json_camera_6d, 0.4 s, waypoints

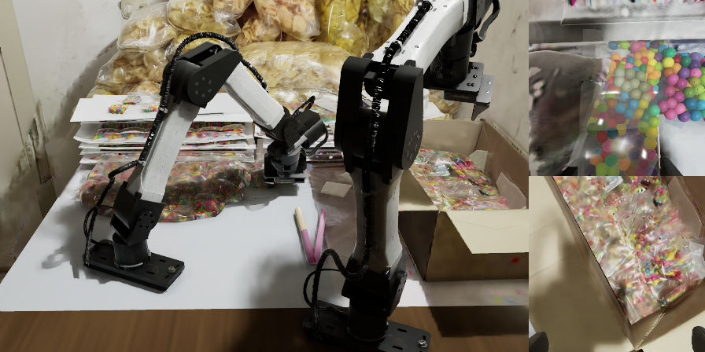R 319 -118 899, 21 56 80, 91 18 -37, 94. L 48 10 1302, -3 42 91, 100 1 3, 49. Camera 642, 0 -88 -48
{"right": {"position": [0.319, -0.118, 0.899], "rotation": [0.354, -0.805, 0.476, 0.911, 0.183, -0.369], "gripper": 0.094}, "left": {"position": [0.048, 0.010, 1.302], "rotation": [0.001, -0.908, 0.418, 1.000, 0.013, 0.025], "gripper": 0.049}}

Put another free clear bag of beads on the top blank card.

{"right": {"position": [0.319, -0.118, 0.899], "rotation": [0.355, -0.805, 0.475, 0.911, 0.184, -0.369], "gripper": 0.094}, "left": {"position": [0.051, 0.007, 1.309], "rotation": [0.004, -0.911, 0.413, 1.000, 0.009, 0.010], "gripper": 0.048}}
